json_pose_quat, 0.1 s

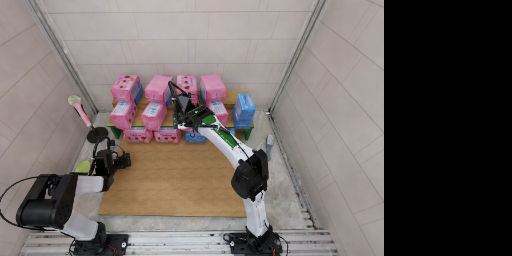R 460 -45 236, 67 4 -74, -8 100 -2, 93. L 385 319 55, 85 10 -52, -10 99 3, 93. Camera -105 -59 860, 64 0 -77, -1 -100 -1
{"right": {"position": [0.460, -0.045, 0.236], "rotation": [0.362, -0.042, 0.931, 0.007], "gripper": 0.093}, "left": {"position": [0.385, 0.319, 0.055], "rotation": [0.486, -0.034, 0.872, 0.038], "gripper": 0.093}}

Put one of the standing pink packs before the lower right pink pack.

{"right": {"position": [0.475, -0.043, 0.228], "rotation": [0.374, -0.038, 0.927, 0.012]}}
